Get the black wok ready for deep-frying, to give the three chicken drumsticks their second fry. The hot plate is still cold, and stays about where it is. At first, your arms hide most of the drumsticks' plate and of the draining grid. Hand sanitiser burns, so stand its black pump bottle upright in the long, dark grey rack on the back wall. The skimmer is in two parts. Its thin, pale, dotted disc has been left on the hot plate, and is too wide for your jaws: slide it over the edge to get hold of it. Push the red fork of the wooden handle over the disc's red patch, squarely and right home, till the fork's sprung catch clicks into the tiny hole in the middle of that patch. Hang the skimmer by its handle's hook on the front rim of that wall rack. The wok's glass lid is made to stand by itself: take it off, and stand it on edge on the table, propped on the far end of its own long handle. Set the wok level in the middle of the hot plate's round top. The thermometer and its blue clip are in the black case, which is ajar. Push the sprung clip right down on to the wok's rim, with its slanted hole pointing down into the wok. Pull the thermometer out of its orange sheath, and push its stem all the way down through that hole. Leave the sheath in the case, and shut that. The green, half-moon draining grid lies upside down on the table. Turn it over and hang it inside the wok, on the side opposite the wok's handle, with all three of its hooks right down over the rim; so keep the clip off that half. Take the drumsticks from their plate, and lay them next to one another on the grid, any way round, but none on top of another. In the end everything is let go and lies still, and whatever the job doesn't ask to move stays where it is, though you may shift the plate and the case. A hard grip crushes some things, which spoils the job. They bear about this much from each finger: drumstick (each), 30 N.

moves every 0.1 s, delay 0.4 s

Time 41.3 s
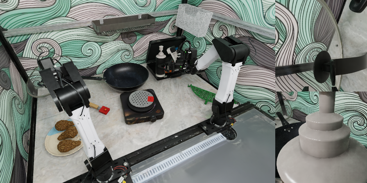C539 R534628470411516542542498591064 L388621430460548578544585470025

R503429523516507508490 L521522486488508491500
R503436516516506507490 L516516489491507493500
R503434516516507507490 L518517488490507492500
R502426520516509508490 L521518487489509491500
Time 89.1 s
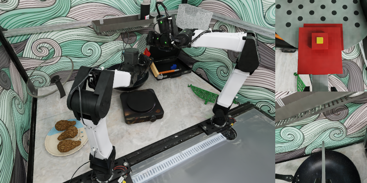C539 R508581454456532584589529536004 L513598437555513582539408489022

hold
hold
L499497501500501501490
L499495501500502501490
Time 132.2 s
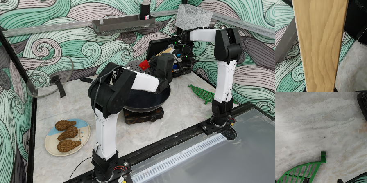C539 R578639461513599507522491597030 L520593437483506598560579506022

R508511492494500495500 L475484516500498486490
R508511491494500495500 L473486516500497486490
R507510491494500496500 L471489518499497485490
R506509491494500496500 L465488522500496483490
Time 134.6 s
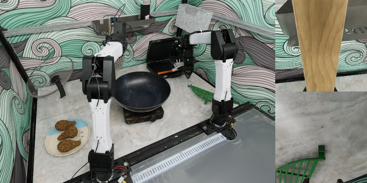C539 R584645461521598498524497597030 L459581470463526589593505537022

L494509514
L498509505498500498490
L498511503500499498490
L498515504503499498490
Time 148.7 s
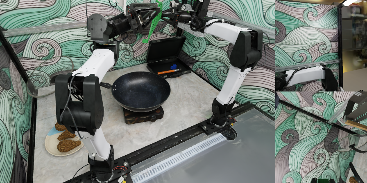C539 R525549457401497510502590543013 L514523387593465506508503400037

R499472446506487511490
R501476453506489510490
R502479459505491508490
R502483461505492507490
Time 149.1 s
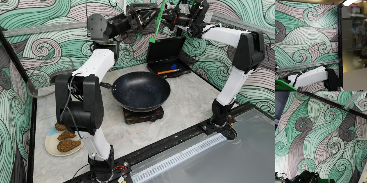C539 R520546442401488492486592537013 L514523387593465506508503400037

R502484463505492507490
R504483467505493507490
R505483471505494506490
R505483472505495506490
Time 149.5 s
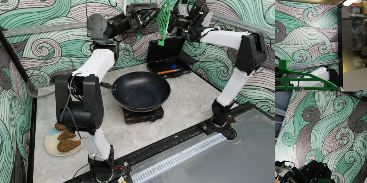C539 R518546434402485484480591535013 L514523387593465506508503400037

R505483472505496506490
R505484472505496506490
R505484474504496506490
R506483478505497506490
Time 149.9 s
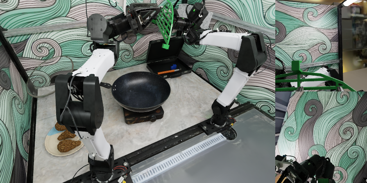C539 R517547429404484479477591533013 L514523387593465506508503400037

R507483481504498506490
R508482482505498506490
R508482483505498506490
R508482483505498506490
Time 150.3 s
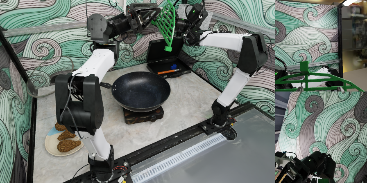C539 R516547426404484476477592533013 L514523387593464506508503400037

R508482483505498506490
R507484485504499506490
R505488489503499504490
R502494496
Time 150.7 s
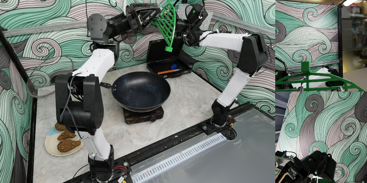C539 R516547426404483475476591533013 L514523386593464506508503400037

R499500502
R497503504
R497503504
R498503504
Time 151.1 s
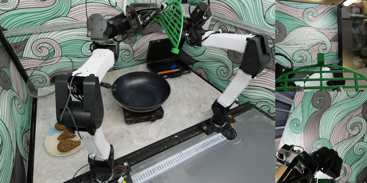C539 R518543421406480473471588536013 L514523386593464506508503400037

R497503504
R498503504
R498502504
R498502504
R498502504
R499501503
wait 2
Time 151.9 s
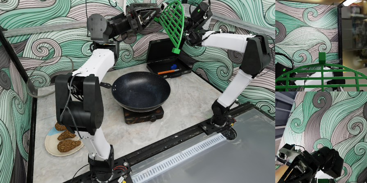C539 R518543421406480473470588536013 L514523386593464506508503400037

hold
hold
hold
hold
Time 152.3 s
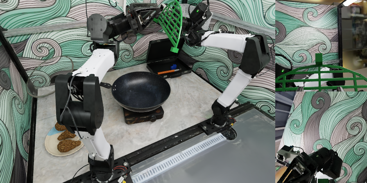C539 R518543422406480473471589535013 L514523386593464506508503400037

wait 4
L509496504499499499500
L517492508498498498500
L521491510497497498500
L519492511497497499500
L515495511497497500500
L512497509497498500500
L514496505498499500500
L516494501499500500500
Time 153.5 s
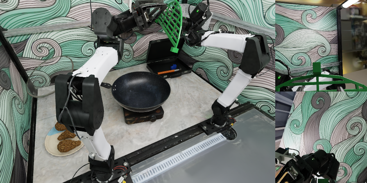C539 R518543422406480473471589535013 L519520386593463505507504400037

L512495500
L506498501
L501501504
L501501503
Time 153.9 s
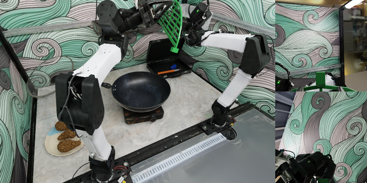C539 R518543422406480473471589535013 L525518387592462506508503400037

L501501502
hold
hold
hold
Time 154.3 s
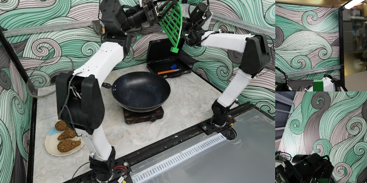C539 R518543422406480473471589535013 L526517387592462506508503400037

L500500499500501500464
L500500499500501500464
L500500499500501500486
L500500500500500500490
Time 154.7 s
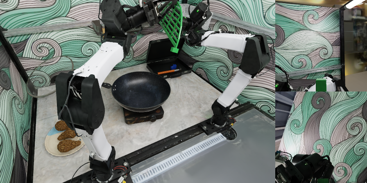C539 R518543422406480473471589535013 L526517388592463507509503400037

L500500500500500500490
L500500500500500500490
hold
hold
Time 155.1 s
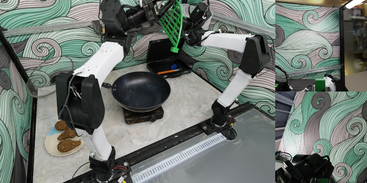C539 R518543422406480473471589535013 L526517388592463507508503400012

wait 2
R500500499501500500520
R500500499501500500520
R500500499501500500517
L499499498
L499498496
L499498496
R514505504 L499498496
R527509509 L499498497
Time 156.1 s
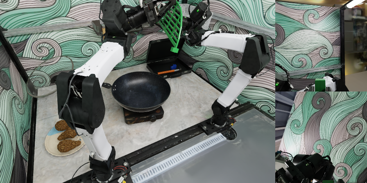C539 R518543422406480473471589535031 L526518389593463507508502400012

R526510507 L499498497
R515511514499503499500 L503504510499497502490
R501510519499506499500 L508511523498494505490
R495512530499511499500 L512517535497491507490
R493512531498511499500 L512517535497491507490
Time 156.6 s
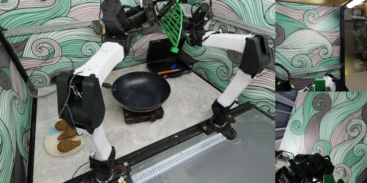C539 R523544426405479476471588537032 L526518389593463507508502400012

R493515541498515498500 L514526541496490508490
R493517548498517497500 L515531543495490510490
R493518554498519496500 L516533545496489511490
R494516544498515497500 L512527535497491509490
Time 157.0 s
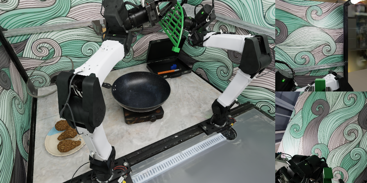C539 R524544429404479480472588539032 L528519392594467511512502401012

R495520544499515495500 L512530532498492510490
R497523545499516494500 L512533531498493512490
R498524551500518493500 L514535532499493514490
R500528553500519492500 L514542532499494516490
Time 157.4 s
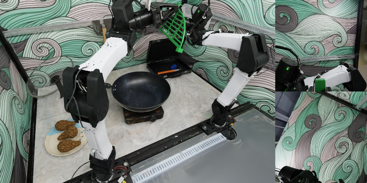C539 R522547440402480495479588542032 L533527403595476520520498402012

R501531553500519491500 L514548530498494517490
R503533551500518490500 L513549527498495518490
R505534549500518488500 L512550522499497519490
R506535548501518487500 L511550518500499520490
